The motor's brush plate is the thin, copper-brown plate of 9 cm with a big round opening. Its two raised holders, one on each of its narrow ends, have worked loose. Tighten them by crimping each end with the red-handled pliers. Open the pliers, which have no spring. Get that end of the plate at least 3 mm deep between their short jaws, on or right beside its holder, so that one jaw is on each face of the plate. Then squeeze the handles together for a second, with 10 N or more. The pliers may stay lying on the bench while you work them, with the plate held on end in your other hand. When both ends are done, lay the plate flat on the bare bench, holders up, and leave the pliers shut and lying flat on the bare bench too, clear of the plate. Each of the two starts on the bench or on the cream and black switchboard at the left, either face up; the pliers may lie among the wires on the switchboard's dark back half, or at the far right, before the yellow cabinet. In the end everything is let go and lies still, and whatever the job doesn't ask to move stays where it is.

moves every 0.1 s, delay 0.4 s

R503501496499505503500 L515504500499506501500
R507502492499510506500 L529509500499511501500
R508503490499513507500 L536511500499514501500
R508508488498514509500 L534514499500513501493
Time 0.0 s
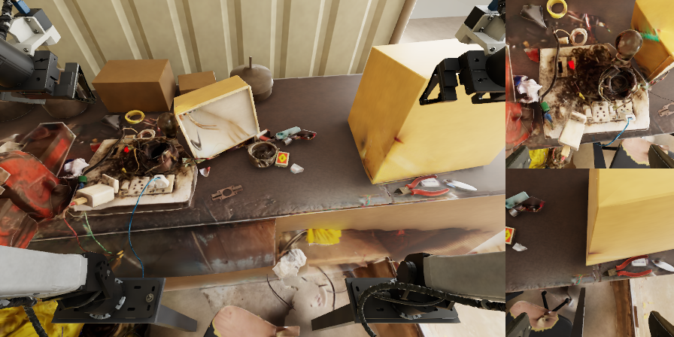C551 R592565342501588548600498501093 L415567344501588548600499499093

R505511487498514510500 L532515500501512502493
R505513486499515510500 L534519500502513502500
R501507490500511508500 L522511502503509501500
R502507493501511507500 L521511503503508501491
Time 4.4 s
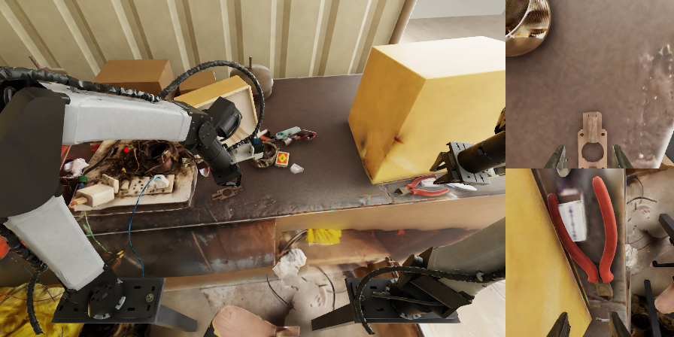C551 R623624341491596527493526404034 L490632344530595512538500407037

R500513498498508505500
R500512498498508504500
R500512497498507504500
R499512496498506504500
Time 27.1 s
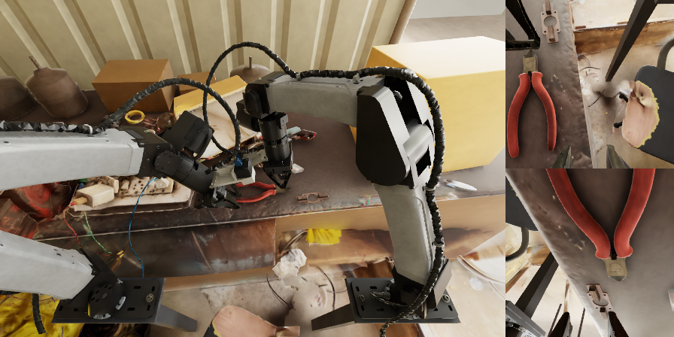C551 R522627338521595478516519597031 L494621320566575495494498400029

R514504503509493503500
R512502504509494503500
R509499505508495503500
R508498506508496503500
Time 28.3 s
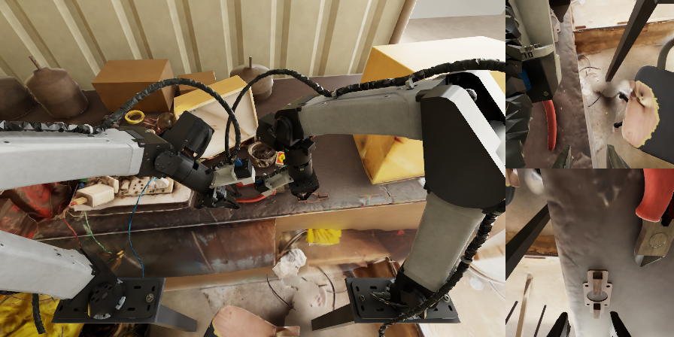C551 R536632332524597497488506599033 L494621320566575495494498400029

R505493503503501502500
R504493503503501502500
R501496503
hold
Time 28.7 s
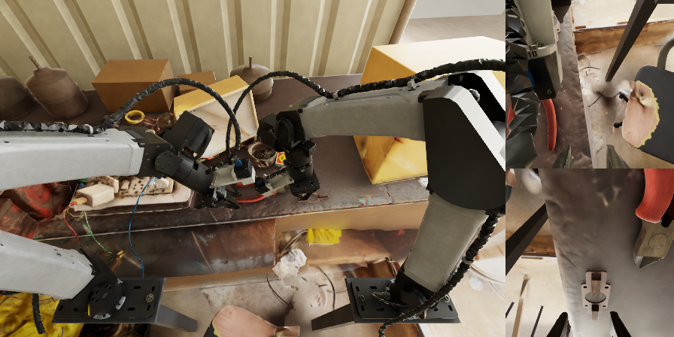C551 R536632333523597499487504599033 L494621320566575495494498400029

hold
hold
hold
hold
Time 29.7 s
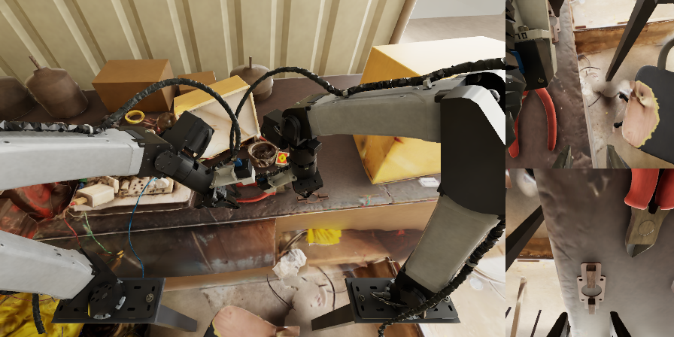C551 R537631334521598502487501599033 L494621320566575495494498400029

R498518501
R498516500
R499515500
R499513499
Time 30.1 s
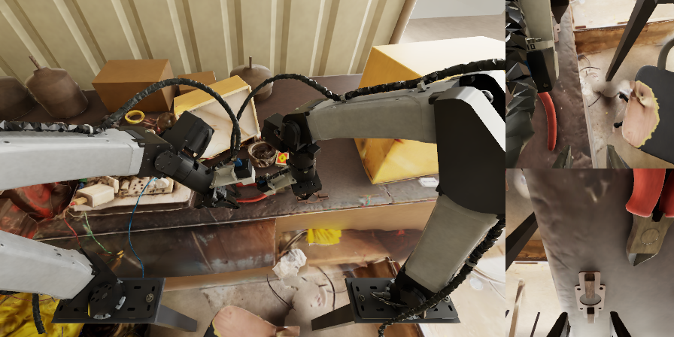C551 R537634334520598503487500599033 L494621320566575495494498400029

R499514499
R499515498
R500514498
R500512498
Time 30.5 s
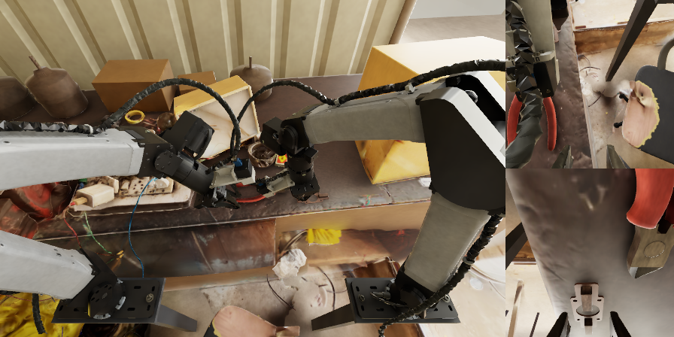C551 R537637335520598503487499599033 L494621320566575495494498400029

R500509498
R499508498
R500508498
R500508498
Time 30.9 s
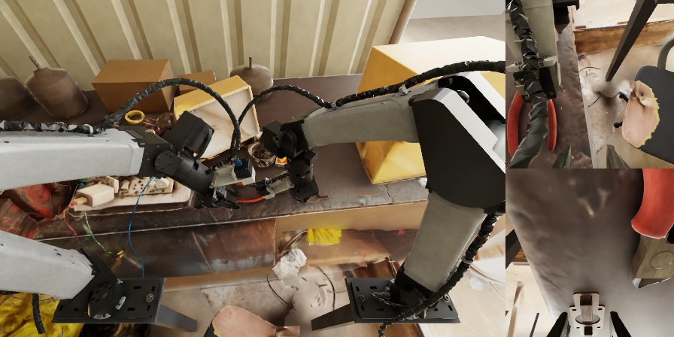C551 R537639335520598503487499599033 L494621320566575495494498400029

R500506498
R500503499
hold
hold
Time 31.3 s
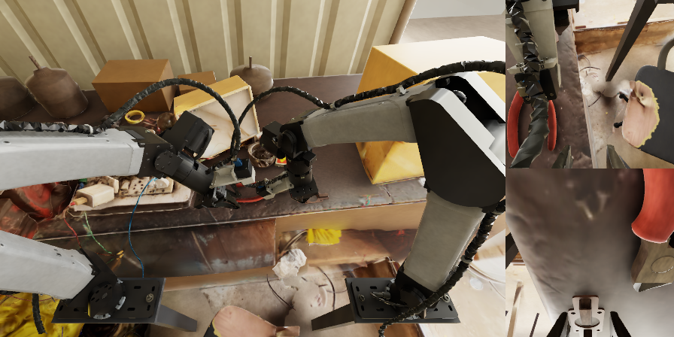C551 R536640335520598503487499599033 L494621320566575495494498400029

hold
R499500500500500500467
R499500500500500501467
R499500500500500500487
R499500500500500500493
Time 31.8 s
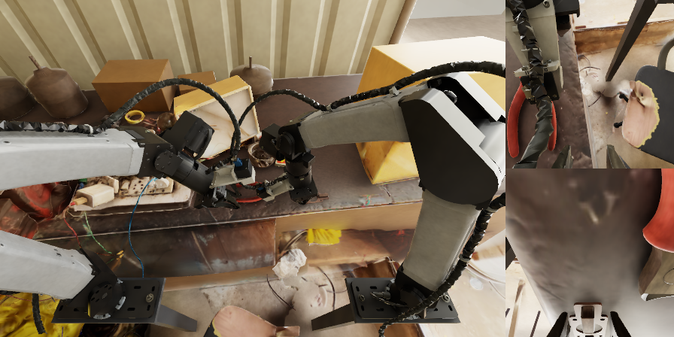C551 R537641334522598502487501599033 L494621320566575495494498400029

R499500500500500500493
R499500500500500501493
hold
hold
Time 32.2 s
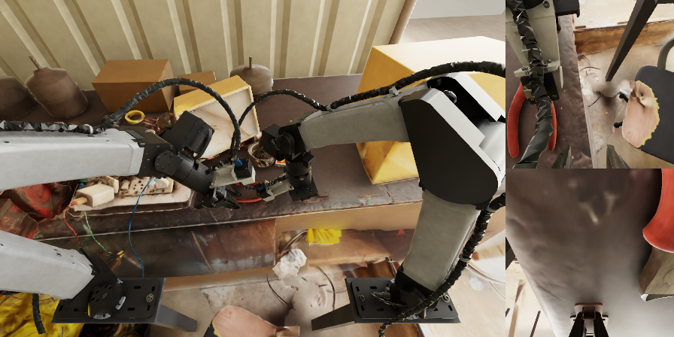C551 R537641334522598502487501599008 L494621320566575495494498400029

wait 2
R500492500
R500485500
R500478500
R500471501
R500467501
R501465500
R500460499
R498457499
R497459499502502502493
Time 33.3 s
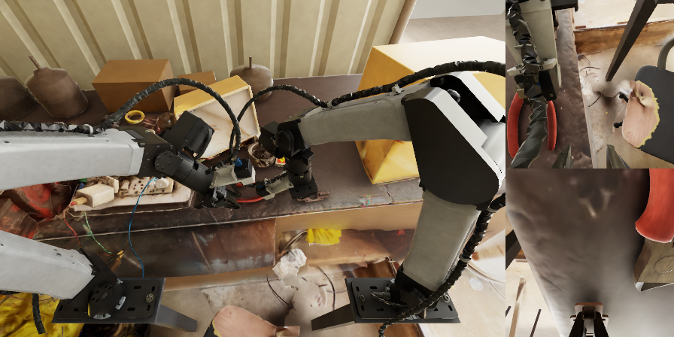C551 R537638335522597501487501599008 L494621320566575495494498400029

R498464497503503503493
R499469496506507506493
R497470498509510510493
R495470500512513513493
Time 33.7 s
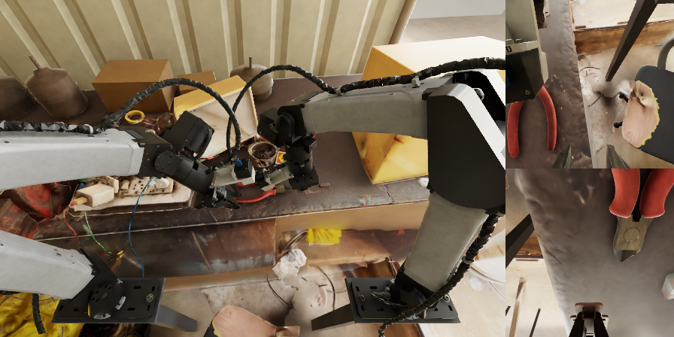C551 R535630336521598503487500599008 L494621320566575495494498400029

R494472500514515516493
R493475501515516517493
R492476503516517519493
R490475505516517520493
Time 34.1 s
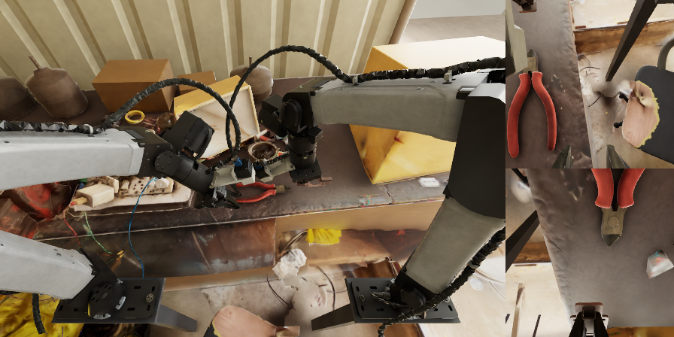C551 R534622336517598508492494599008 L494621320566575495494498400029

R489474507517518521493
R488474508517518522493
R488474509517518522493
R490473510517517522493 L505497514500497498500
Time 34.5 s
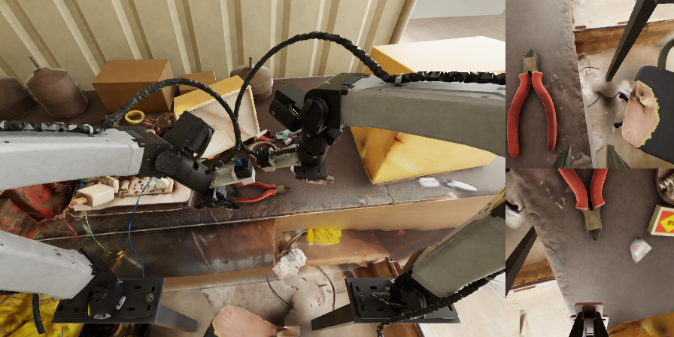C551 R534616336505598519507480598008 L494621320566575495494498400029

R490472511517517522493 L510493528500494495500
R491477511514514518493 L511492528501494495500
R492477511513513516493 L515496532502494493500
R493478512513513516493 L518504533502495492500
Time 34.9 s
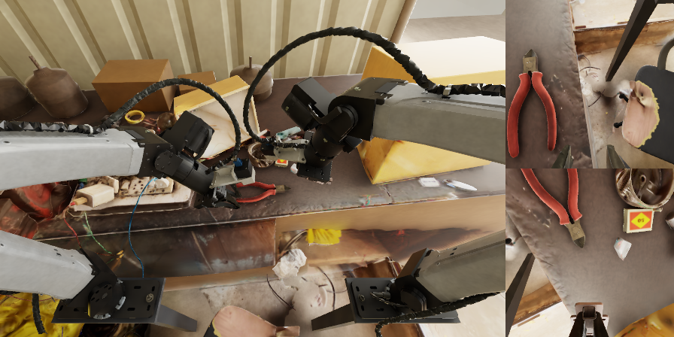C551 R533611336492594533525470592008 L494621320566575495494498400029

R495478511514513516493 L518511536501494491500
R497476511515513517493 L517518534502493490500
R498474512516514518493 L518519531504493489500
R499474513515513518493 L516520526504494489500
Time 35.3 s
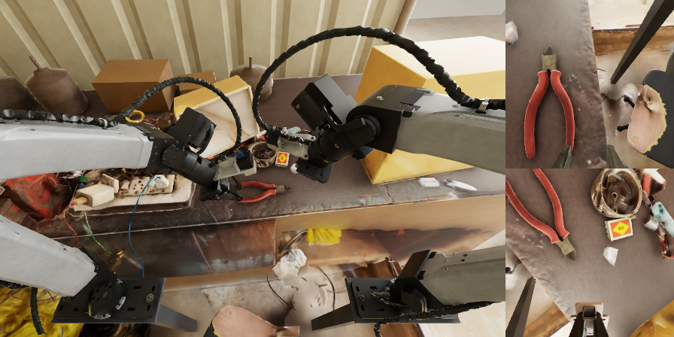C551 R531607337485589542539466586008 L495623327567574499500498400029

R502479514516515520493 L512512517502496491500
R505483515517516522493 L509500511502498493500
R508489515519518523493 L509490507503499493500
R506488516520519525493 L507491504502500495500
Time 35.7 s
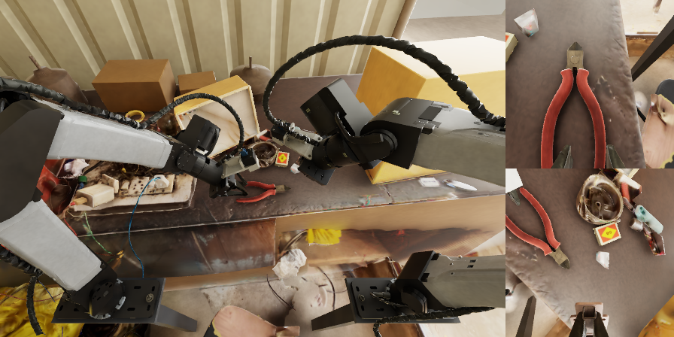C551 R532604337480582553552463577008 L498633337570571504508497400029

R504487518521520526493 L505493501501500496500
R502485518522520527493 L504494500500501497500
R501483518523520528493 L503495499
R500482517523520529493 L502496499
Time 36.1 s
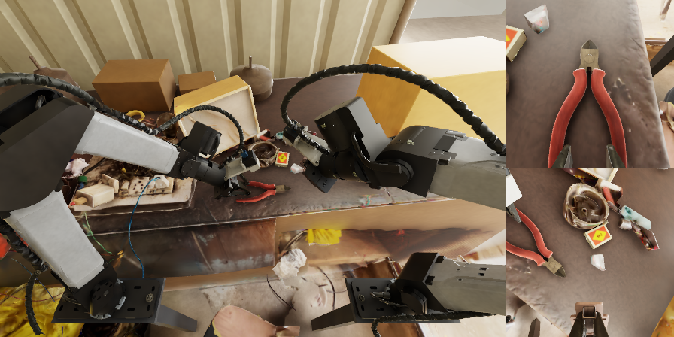C551 R535607337476574563565464567008 L500637340573568508511499401029

R500480517523521530493 L502497500
R500479516524521530493 L501498500
R500480515524521530493 L501498501
R501481514523522530493 L501498501
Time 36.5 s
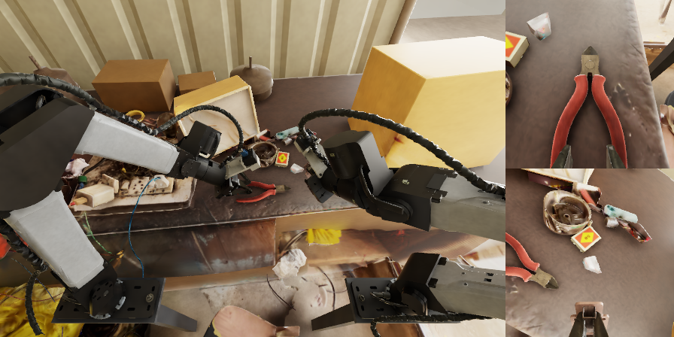C551 R537612339477561576580468550008 L501636340575566507511499401029

R499482514522521531493
R496482513522520531493
R497478511519516527493
R498476510516512523493
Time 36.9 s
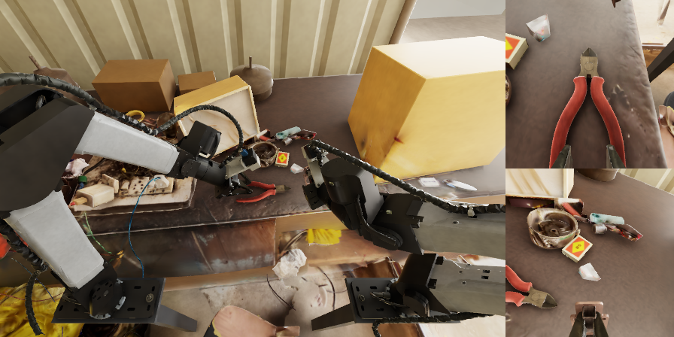C551 R538617340481546587591476533008 L501635340575566507511498401029

R499475509514509520493
R499484506510507515493
R500487503508505512493
R500487503507504511493
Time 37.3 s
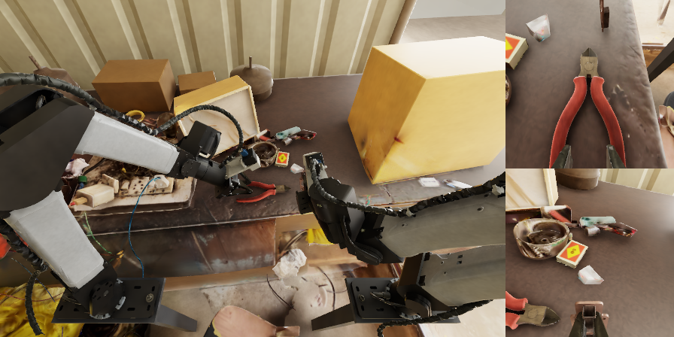C551 R537622341487534593597485519008 L501635340575566507511498401029

R500489503507503510493
R500493503506503509493
R500494503505503508493
R499492503505503509493
